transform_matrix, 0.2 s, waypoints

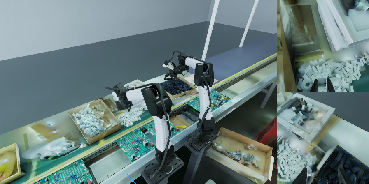R 495 -291 187, 61 44 -66, 58 -81 0, 49. L 459 133 107, 57 -23 -79, -22 -97 12, 13. Camera -310 550 824, 67 -48 -56, -58 -82 0
right matrix: 0.540 0.583 0.606 0.495 0.385 -0.812 0.439 -0.291 0.748 -0.004 -0.663 0.187; gripper: 0.049
left matrix: 0.790 -0.223 0.571 0.459 -0.106 -0.967 -0.230 0.133 0.603 0.121 -0.788 0.107; gripper: 0.013

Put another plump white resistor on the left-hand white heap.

left matrix: 0.835 -0.220 0.505 0.447 -0.126 -0.969 -0.214 0.138 0.536 0.115 -0.836 0.052; gripper: 0.008
